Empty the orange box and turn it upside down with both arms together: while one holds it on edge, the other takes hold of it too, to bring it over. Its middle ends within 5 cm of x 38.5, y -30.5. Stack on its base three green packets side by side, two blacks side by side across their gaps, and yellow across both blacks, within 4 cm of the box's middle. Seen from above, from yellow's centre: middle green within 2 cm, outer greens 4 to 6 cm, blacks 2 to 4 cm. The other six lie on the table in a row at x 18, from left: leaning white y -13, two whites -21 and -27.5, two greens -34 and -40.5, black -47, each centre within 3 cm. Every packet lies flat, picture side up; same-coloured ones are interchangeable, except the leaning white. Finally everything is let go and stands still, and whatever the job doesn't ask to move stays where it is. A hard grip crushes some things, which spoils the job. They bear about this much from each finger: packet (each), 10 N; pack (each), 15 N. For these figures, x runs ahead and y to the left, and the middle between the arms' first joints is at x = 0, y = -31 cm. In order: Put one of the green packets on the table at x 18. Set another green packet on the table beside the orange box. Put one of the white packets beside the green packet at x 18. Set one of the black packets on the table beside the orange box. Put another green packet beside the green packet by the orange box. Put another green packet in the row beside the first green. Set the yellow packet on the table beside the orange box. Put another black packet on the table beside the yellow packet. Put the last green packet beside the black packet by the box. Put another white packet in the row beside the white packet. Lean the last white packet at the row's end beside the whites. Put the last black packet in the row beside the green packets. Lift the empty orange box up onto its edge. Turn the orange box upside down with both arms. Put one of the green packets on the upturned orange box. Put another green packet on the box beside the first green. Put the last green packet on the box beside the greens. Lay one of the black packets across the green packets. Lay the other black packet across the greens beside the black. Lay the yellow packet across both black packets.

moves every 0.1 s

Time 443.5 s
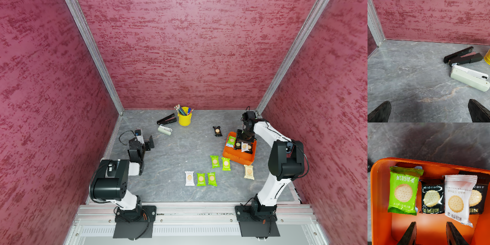C550 R594704380504597522596502472035 L438694381495528596600495507092

R502503503501502497500
R502503501500501497500
R502502501
R502503500
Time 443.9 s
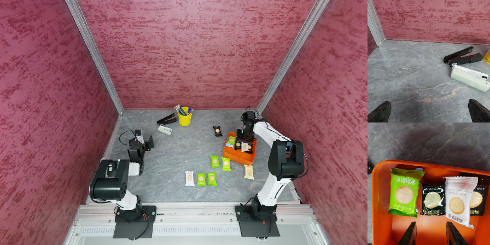C550 R594704380505597523596502472035 L438694381495528596600495507092

R503503500
R502502500
R501502500
hold
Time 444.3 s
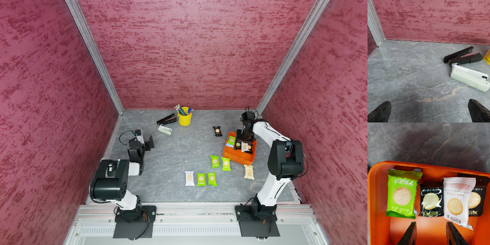C550 R594704380507597523596500472035 L438694381495528596600495507092

hold
hold
hold
R502507501500501501500
R504515502500502501500
